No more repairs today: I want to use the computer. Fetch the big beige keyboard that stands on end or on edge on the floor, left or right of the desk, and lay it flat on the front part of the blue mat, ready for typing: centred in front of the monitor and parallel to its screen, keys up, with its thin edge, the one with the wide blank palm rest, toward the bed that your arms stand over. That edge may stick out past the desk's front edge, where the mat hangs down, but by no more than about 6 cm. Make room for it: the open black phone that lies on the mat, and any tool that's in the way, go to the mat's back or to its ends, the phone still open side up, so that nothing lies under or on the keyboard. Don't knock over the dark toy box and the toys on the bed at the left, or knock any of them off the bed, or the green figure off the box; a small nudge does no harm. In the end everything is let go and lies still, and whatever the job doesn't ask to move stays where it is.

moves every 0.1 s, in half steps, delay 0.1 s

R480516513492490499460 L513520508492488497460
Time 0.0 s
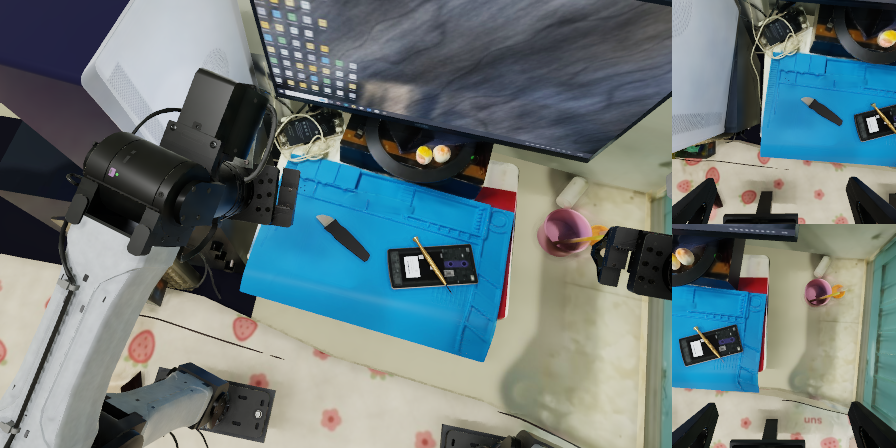C568 R594630293508589545598500481095 L474629317509589544598499481095

R459534526486480500460 L527540517483474494460
R442550536478472499460 L540558523477462493477
R438558537476470499480 L544564524475456493500
R461540524484480498490 L529540516485464494500
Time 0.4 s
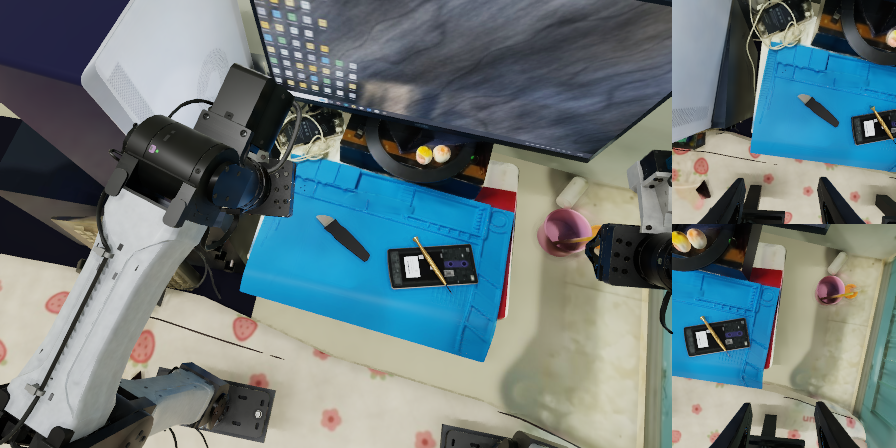C568 R585636298502593537600499495037 L480637320506594535600496493052

R461538522485482496500 L524538515487462494500
R455540524485478496500 L528538514487458494500
R459536522485480496500 L524536511489466495500
R457544522483480496500 L530544514485464496500
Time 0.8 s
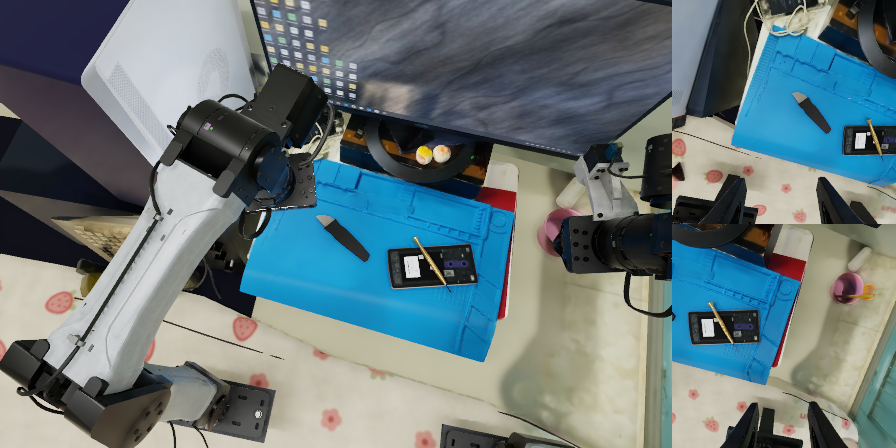C568 R578642302499596530600499507037 L484644322503596527599494510052

R453546523483478496500 L530544512485460496500
R456540518485480496500 L527540508488466498500
R452548519483478496500 L531544508485464496500
R450552519483476496500 L535544507485462496500
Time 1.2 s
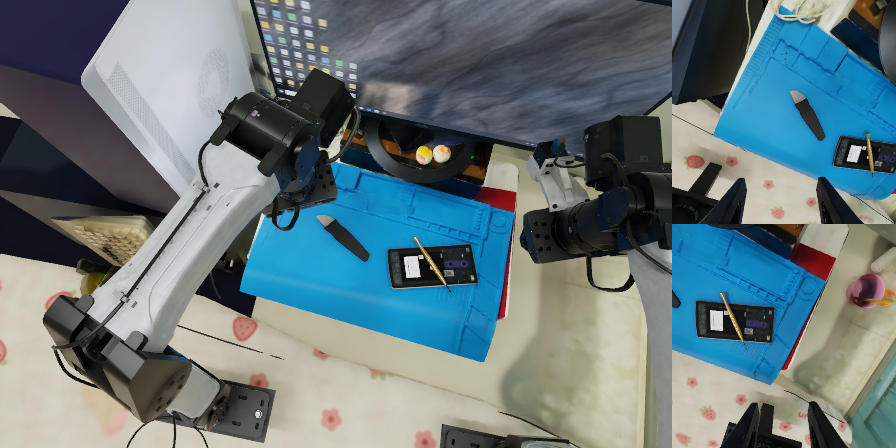C568 R571648305498598522599499517037 L489652324500598521596494526052

R454546517485478496500 L531538506487464496500
R450552515483478496500 L535546505485464496500
R448554515483476494500 L537548503485462494500
R451550513483478494500 L533542502485466496500
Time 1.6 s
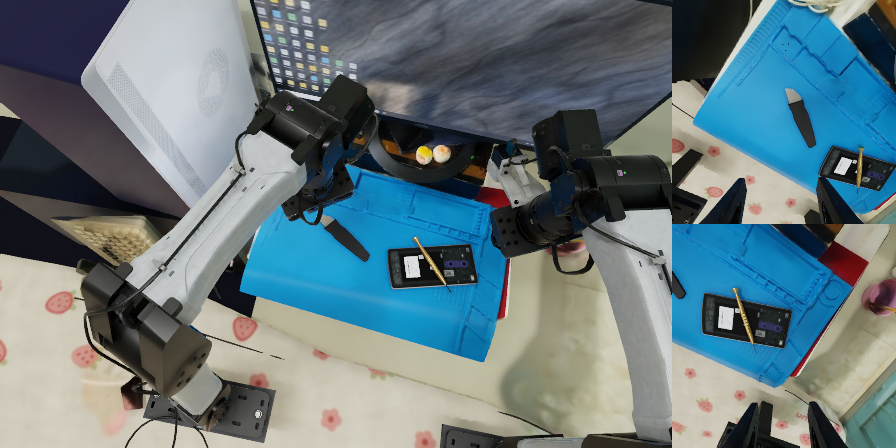C568 R562656309497599514596499529037 L494659326498599514591495542052

R449556511483476494500 L536550499485464496500
R449556511485476494500 L538554499483462496500
R453548511487478496500 L534550497485464496500
R455556508487480496500 L532562498484464498500
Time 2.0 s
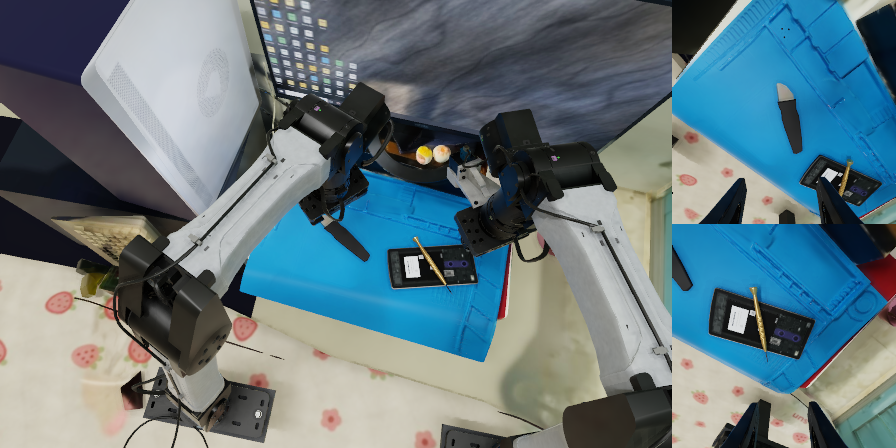C568 R553665311498600505592500540037 L500668327499600508582497556052

R460558506489482495500 L530562496486466498500
R464556503489482495500 L527564494484468498500
R474544500491486495500 L519554489486474500500
R486542498494490497500 L508548487488482502500
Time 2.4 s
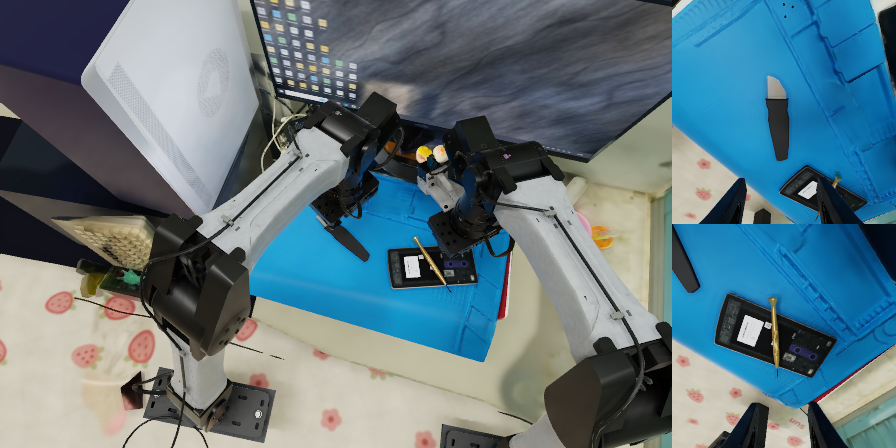C568 R547673313499600501588501547037 L504677329501600503573498568052

R493540495495494497500 L500540484490490503500
R497540492494494497500 L498538484492494503500
R495536495495494497500 L496536484493496505500
R495530495495494497500 L496534486493498505500
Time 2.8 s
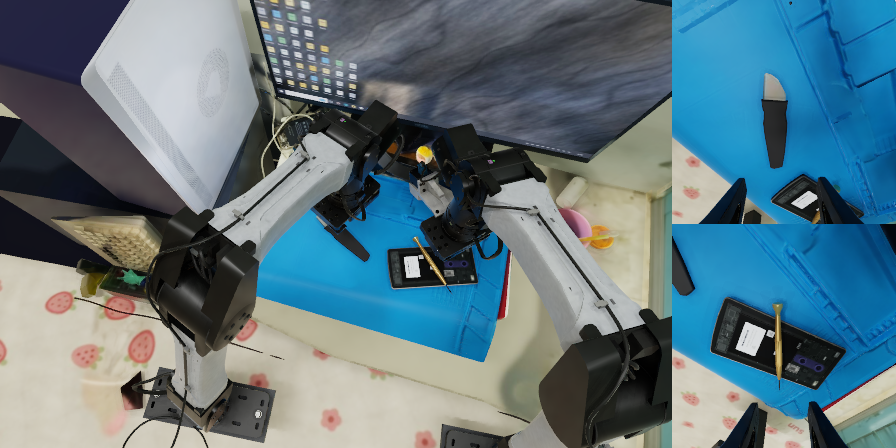C568 R547678313499600501588500548037 L505681328501600502571497570052

R495528495495496497500 L496530486493498505500
R495528493494496497500 L494530485493498505500
R497528490494496497500 L494530483491498505500
R497528490494496497500 L494528483491498505500
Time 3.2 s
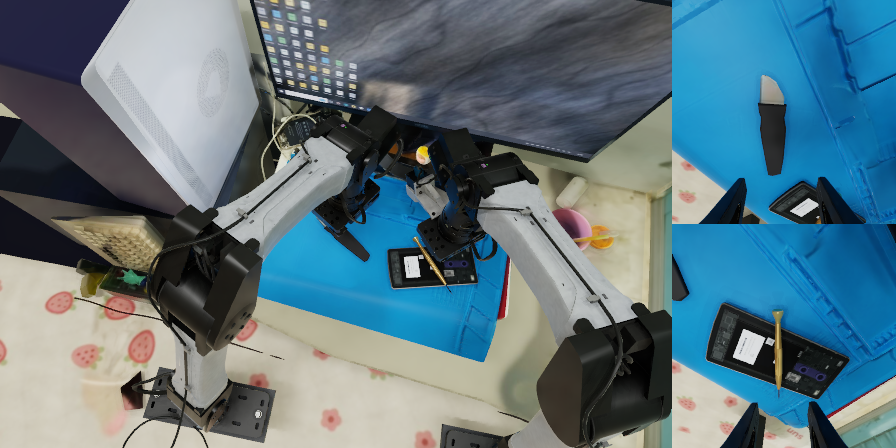C568 R546681314499600502587500549037 L505684328502600503571497570052

R499522490494496497500 L494522485493498505500
R499516490494496497500 L492520483491498505500
R498512488494496497500 L492516483491498507500
R498512488494496497500 L492514483491498507500
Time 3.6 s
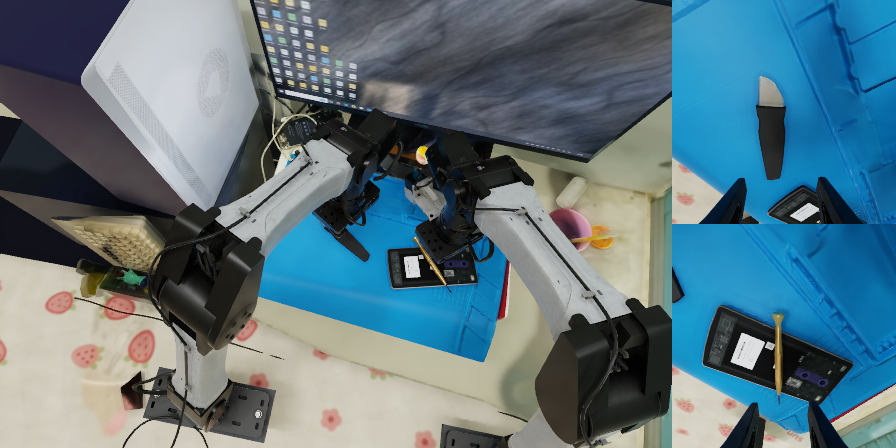C568 R546682314499600502587500549037 L506685329502600503571496570052

R500512486494496497500 L491514481491498507500
R500510486492496497500 L492512483491498507500
R500510486492496497500 L492512483491498507500
R500508486494496497500 L492512483491498507500
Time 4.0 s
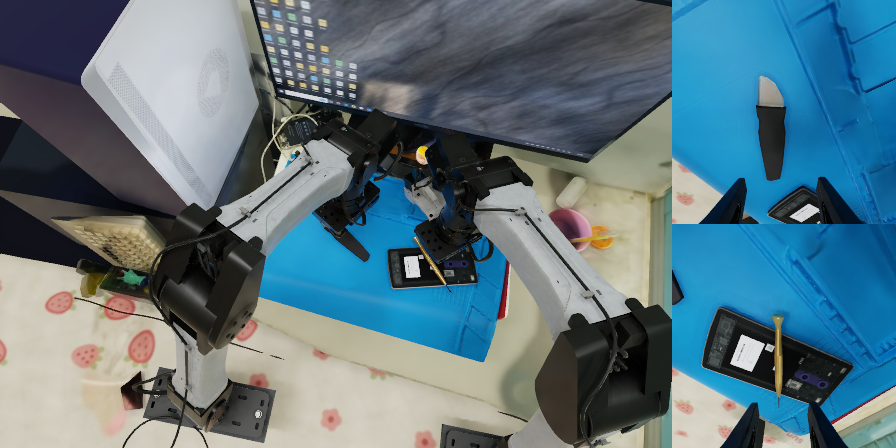C568 R546683314499600502587500549037 L506685329502600503571497571052

R500508488494496497500 L492512483493498505500
R500508488494496497500 L492510483493498505500
R500508486494496497500 L492510483493498505500
R500508486494496497500 L492508483493500505500
R500508486494496497500 L492508485493500505500
R500508486494496497500 L492508485493500505500
R500508486494496497500 L492508485493500505500
R500506488494498499500 L492508485493500505500
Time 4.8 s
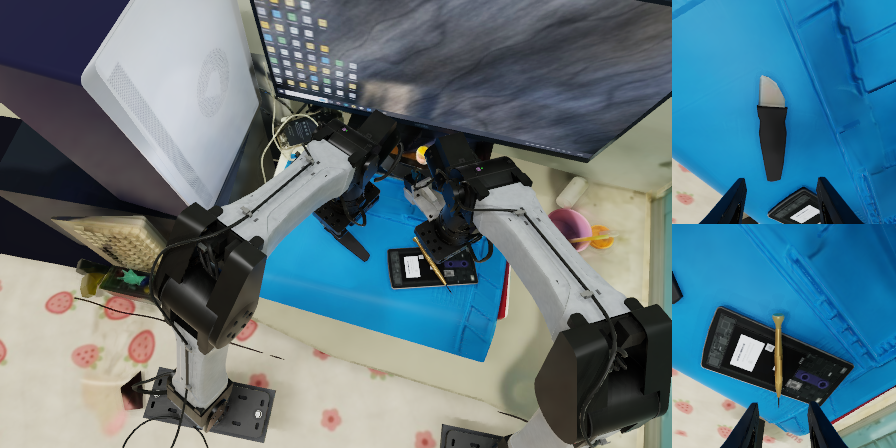C568 R546683313500600502587500550037 L506686328502600502570497571052

R501504490494498499500 L492508485493500505500
R501504492 L492508485493500505500
R501504492 L492506487495500505500
R501502492 L495504491
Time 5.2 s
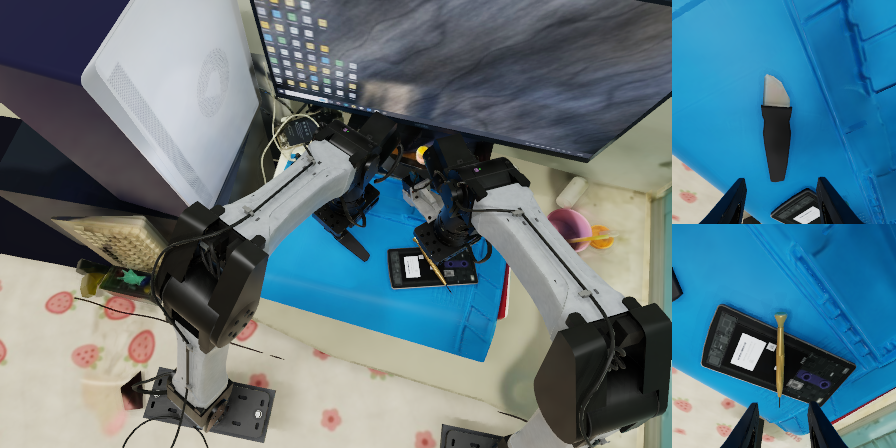C568 R546683313500600501586500550037 L505686327500600500571500571052

R501502494 L497502494
R501500494 L497502496
R501500494 L498502498
R501500494
R501500494
R501500494
R501500494
R501500494
R501500496
